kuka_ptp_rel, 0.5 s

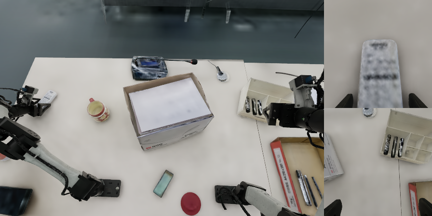R joints -13 76 99 -84 -6 -11, 273 -354 328, 49 -1 -87, 0 -100 1, 94. L joints 56 150 126 -55 44 74, 395 686 22, 65 -28 -71, -39 -92 1, 67. Camera 58 26 835, 38 2 -92, 5 -100 0

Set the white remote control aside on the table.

L: PTP_REL {A1 0.02, A2 0.12, A3 -0.08, A4 0.40, A5 0.28, A6 0.22}
L: GRIP(53.4)
